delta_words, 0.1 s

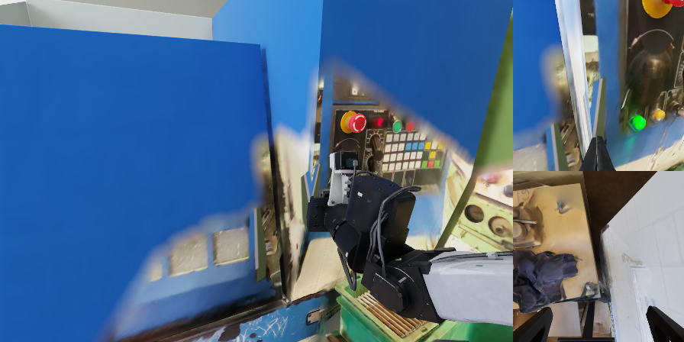R 646 123 -388, 47 88 10, 24 -2 -97, 92. L 138 191 480, -6 -8 99, 100 4 7, 0. Camera 450, 0 28 96, 100 0 0

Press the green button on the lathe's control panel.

R right 0 L right 58 down 19 away 11 tipnear 3 ccw 6 tipright 3
